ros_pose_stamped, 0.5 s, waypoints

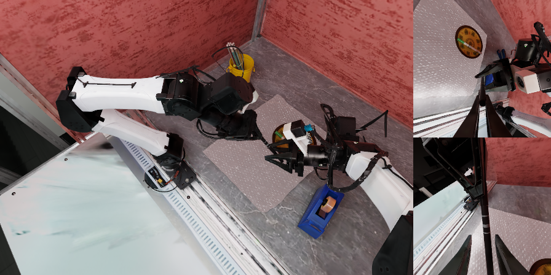R 210 80 157, -52 79 -33, 85 49 -19, 39. L 188 129 218, 54 -49 -68, 23 -69 69, 10. Camera -99 -10 738, 31 37 -87, 75 -66 -2
right_pose: {position: {x: 0.2104, y: 0.0799, z: 0.1574}, orientation: {x: -0.457, y: -0.676, z: -0.220, w: 0.535}}
right_gripper: {position: 0.0392}
left_pose: {position: {x: 0.1877, y: 0.1289, z: 0.2182}, orientation: {x: 0.891, y: 0.213, z: 0.226, w: 0.330}}
left_gripper: {position: 0.0101}

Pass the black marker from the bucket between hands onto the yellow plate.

right_pose: {position: {x: 0.2090, y: 0.0930, z: 0.1609}, orientation: {x: -0.446, y: -0.688, z: -0.246, w: 0.516}}
right_gripper: {position: 0.0400}
left_pose: {position: {x: 0.1877, y: 0.1290, z: 0.2180}, orientation: {x: 0.891, y: 0.213, z: 0.226, w: 0.330}}
left_gripper: {position: 0.0000}
